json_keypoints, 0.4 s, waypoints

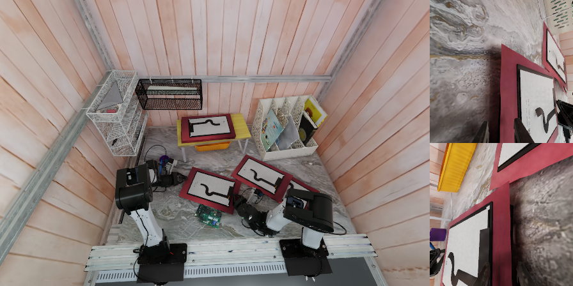R 237 -35 22, 83 31 -46, -22 -58 -79, 26. L 344 237 28, 31 -80 -51, -21 -58 79, 25. Camera -104 103 896, 62 -4 -78, -4 -100 2
{"right": {"points": [137.0, -71.5, 77.1, 242.0, -21.5, 39.8, 231.7, -47.9, 3.6]}, "left": {"points": [306.6, 332.7, 89.2, 339.6, 223.7, 45.4, 348.8, 249.7, 10.4]}}

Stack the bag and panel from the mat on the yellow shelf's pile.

{"right": {"points": [135.6, -71.8, 75.4, 240.3, -20.9, 38.1, 230.1, -47.6, 1.8]}, "left": {"points": [299.4, 321.4, 81.3, 331.2, 211.8, 38.1, 340.1, 237.1, 3.1]}}
